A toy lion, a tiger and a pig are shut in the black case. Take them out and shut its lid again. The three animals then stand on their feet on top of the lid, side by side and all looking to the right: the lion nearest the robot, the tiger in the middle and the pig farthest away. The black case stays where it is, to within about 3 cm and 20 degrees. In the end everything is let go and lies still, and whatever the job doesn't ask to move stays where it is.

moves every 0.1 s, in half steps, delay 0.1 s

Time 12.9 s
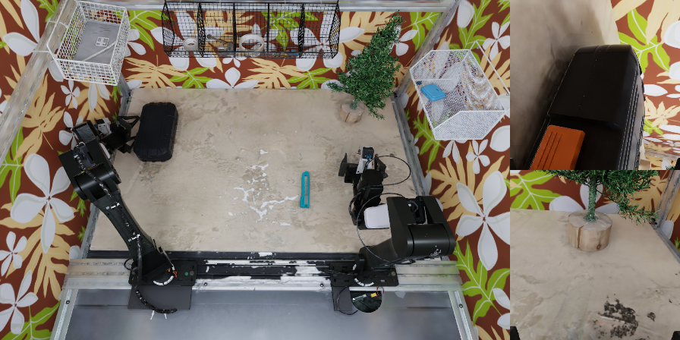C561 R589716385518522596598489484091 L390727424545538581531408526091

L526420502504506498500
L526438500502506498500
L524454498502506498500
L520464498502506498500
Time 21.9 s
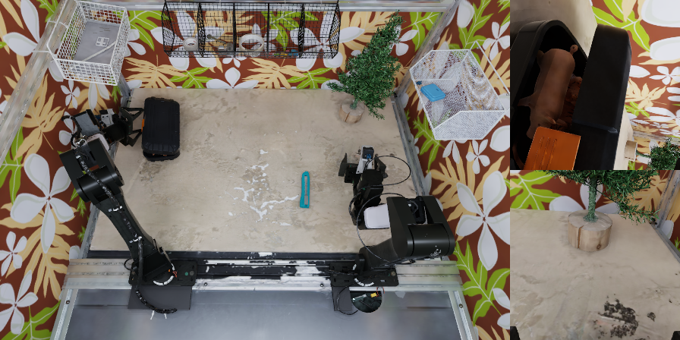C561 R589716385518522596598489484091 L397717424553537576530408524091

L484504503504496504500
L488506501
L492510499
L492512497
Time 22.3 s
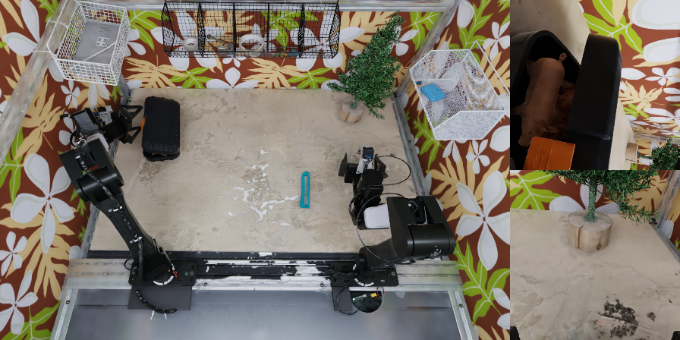C561 R589716385518522596598489484091 L396716425552535578532407520091

L494514496494498500500
L496516496494498498500
L496516494494498498500
L496518494492498497500
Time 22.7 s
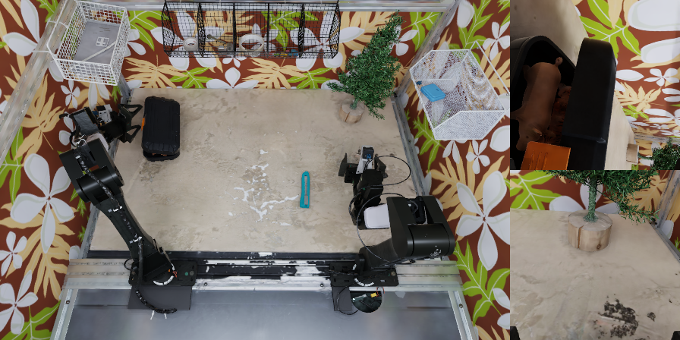C561 R589716385518522596598489484091 L396715425552535578532407519091

L498518494494498498500
L500516496494498498500
L502514496
L502512496
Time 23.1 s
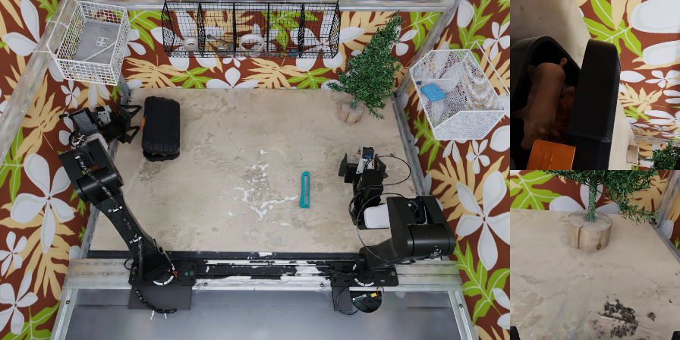C561 R589716385518522596598489484091 L395716425551535578532408521091

L502512496
L504512496
L504510496
L502510498
L502506500
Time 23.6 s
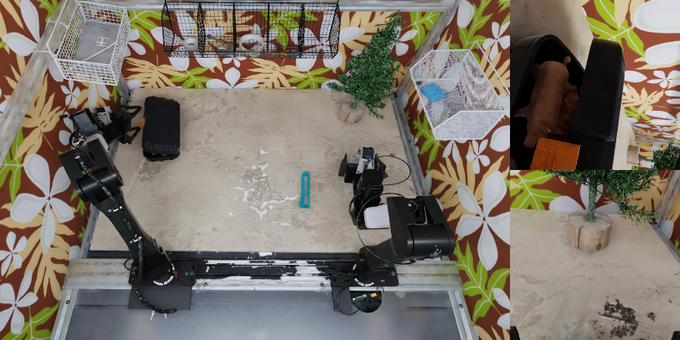C561 R589716385518522596598489484091 L395717425551536578532408522091

L502504500
L502504500
L504508502498500494500
L506514502497498490500
L510514505495496482500
L514512507496496476500
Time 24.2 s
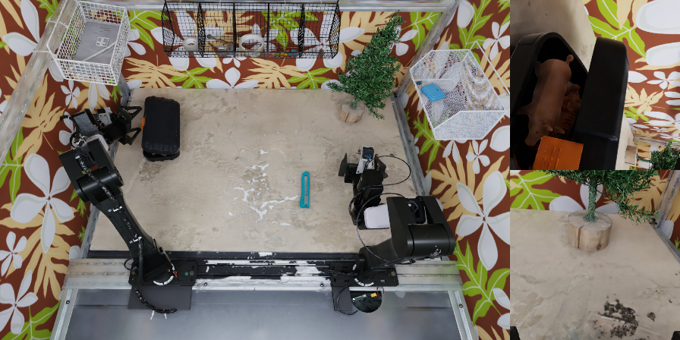C561 R589716385518522596598489484091 L395718424551536578528407524091

L515506511498496472500
L517500513500496470500
L519494511502498474500
L521492512502500478500
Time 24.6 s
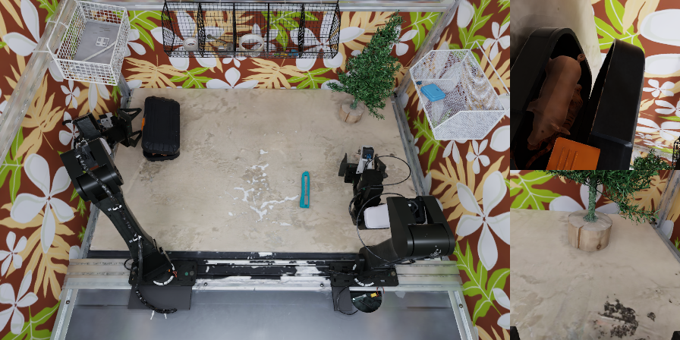C561 R589716385518522596598489484091 L396720425551533579516406529091

L521480510505502486500
L519470510505502492500
L522462506506502498500
L524450506508500501500
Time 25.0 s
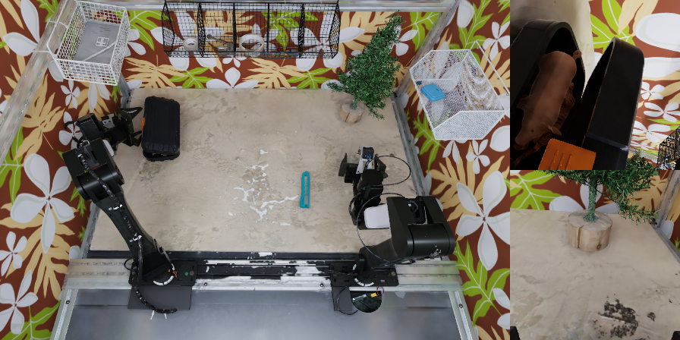C561 R589716385518522596598489484091 L397720426552530580509405530091

L530434506511498509495
L531418508517498517495
L535410509524498530488
L538416507527498538491
